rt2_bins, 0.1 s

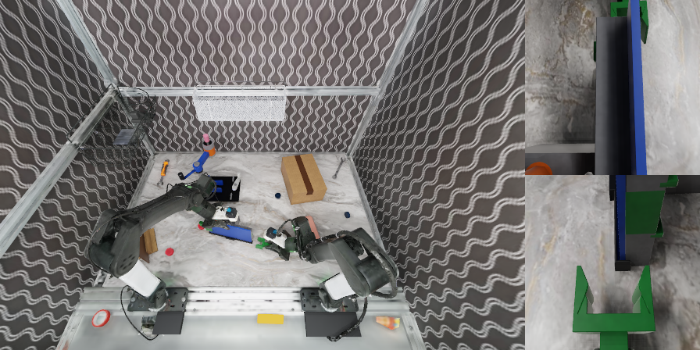R 193 -89 27, 15 82 -55, 97 -22 -7, 12. L 247 73 107, -14 -60 -79, -97 23 0, 22. Camera -105 -61 883, 62 0 -79, 0 -100 1

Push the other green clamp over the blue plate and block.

0 128 128 128 128 128 128 255 128 128 128 128 128 128 226
